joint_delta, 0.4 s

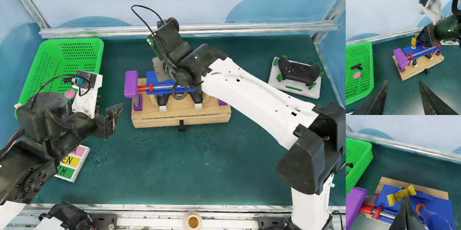R joints 45 119 112 -39 20 19, 439 49 213, 70 22 -68, 30 -95 1, 0. L joints -24 47 47 -29 -3 -1, 274 193 255, 82 -30 -49, -35 -94 -1, 59. Camera 2 6 708, 47 5 -88, 2 -100 -5

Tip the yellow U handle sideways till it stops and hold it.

R506534518535499500500 L503500503489507502501
